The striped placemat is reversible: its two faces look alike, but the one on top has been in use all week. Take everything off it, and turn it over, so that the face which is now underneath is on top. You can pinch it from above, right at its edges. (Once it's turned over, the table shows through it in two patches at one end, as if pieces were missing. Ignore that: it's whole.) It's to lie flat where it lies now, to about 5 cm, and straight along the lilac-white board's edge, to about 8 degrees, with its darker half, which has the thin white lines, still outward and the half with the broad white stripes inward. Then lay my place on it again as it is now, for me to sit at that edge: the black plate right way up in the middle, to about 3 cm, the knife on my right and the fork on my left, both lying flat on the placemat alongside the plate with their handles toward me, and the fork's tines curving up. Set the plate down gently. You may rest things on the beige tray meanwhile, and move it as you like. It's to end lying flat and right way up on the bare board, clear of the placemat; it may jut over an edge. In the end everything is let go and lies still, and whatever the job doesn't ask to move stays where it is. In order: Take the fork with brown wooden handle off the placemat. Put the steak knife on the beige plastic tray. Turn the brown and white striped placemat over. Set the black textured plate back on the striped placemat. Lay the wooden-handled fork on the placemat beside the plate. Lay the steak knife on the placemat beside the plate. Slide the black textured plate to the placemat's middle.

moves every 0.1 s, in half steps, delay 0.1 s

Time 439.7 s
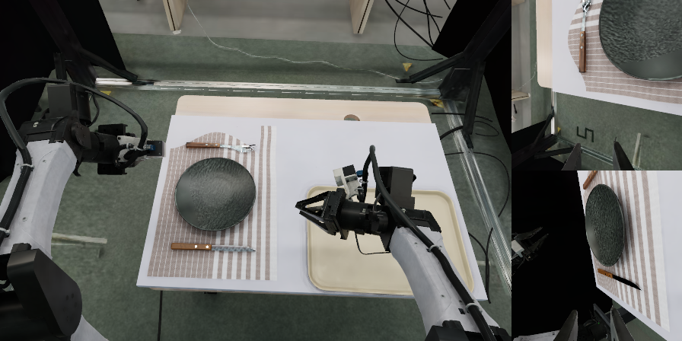C561 R522661321418546534542589482026 L435658354534584543500546411025

hold
hold
hold
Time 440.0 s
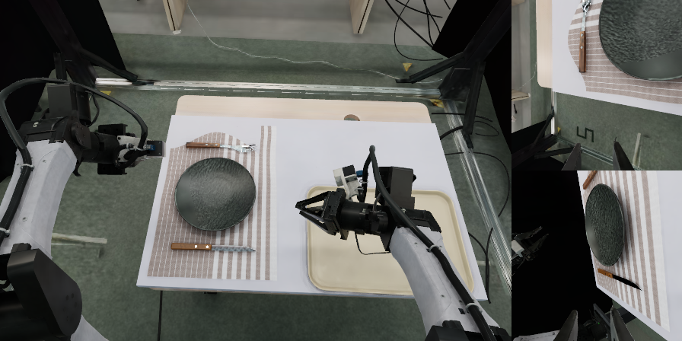C561 R522661321418546534542589482026 L435658354534584543500546411025

done
